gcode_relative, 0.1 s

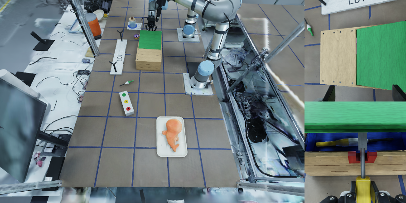R 453 -228 93, 2 56 -83, 100 -3 1, 22. L 405 -38 357, 22 29 -93, -3 -95 -30, 85. Camera 455 1131 1014, -2 -48 -87, -100 -1 3

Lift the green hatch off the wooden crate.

T1 G91 G1 X0.4 Y0.9 Z-0.6 A1.6 B-0.1 C0.0 S0.3
T2 G91 G1 X0.0 Y0.0 Z0.0 A0.0 B0.0 C0.0 S84.6
